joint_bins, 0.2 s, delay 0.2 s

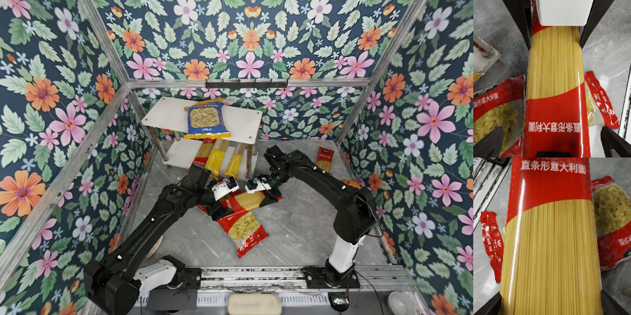R joints 32 106 93 -68 -38 -76, 268 -23 167, -23 57 -79, 94 35 -1, 76. L joints -28 66 62 -50 28 32, 227 101 216, 23 -64 -73, -93 -35 1, 92. Camera -108 60 897, 63 0 -78, 0 -100 -1

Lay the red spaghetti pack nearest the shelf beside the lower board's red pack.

128 128 127 128 128 128 97 122 132 114 147 125 123 255
